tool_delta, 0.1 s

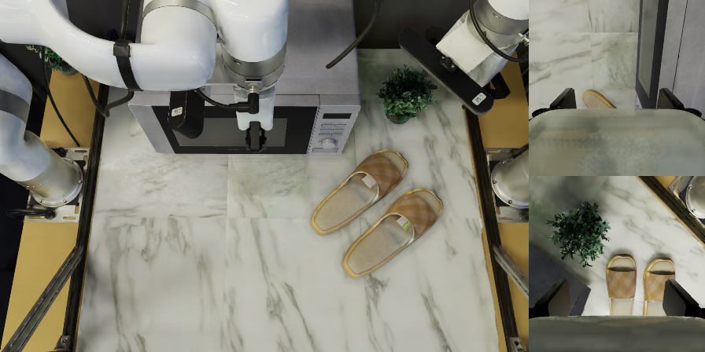R 334 696 417, 0 100 0, 65 0 -76, 88. L -14 644 321, 0 100 1, 1 -1 100, 88. Camera 972, 0 94 33, 100 0 0

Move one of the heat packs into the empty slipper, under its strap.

done
